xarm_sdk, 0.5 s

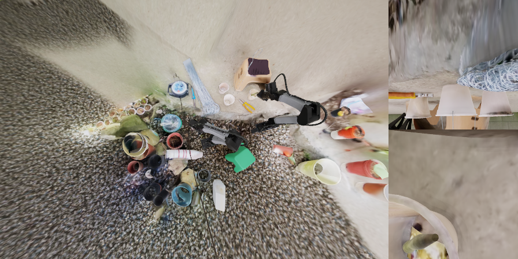R 291 -278 342, 48 -11 -87, -63 -73 -25, 30. L 166 265 372, 39 -59 -71, 85 53 2, 22. Camera -78 473 1327, 22 -6 -97, -28 -96 0
right.set_servo_cartesian([291.2, -277.6, 342.3, -163.9, -25.0, -47.8])
right.set_gripper_position(269)
left.set_servo_cartesian([165.6, 264.7, 371.5, 178.5, 44.9, 121.1])
left.set_gripper_position(199)

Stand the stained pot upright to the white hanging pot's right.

right.set_servo_cartesian([262.8, -272.2, 407.6, -163.8, -25.5, -47.7])
right.set_gripper_position(273)
left.set_servo_cartesian([165.6, 264.6, 371.6, 178.6, 44.9, 121.2])
left.set_gripper_position(202)
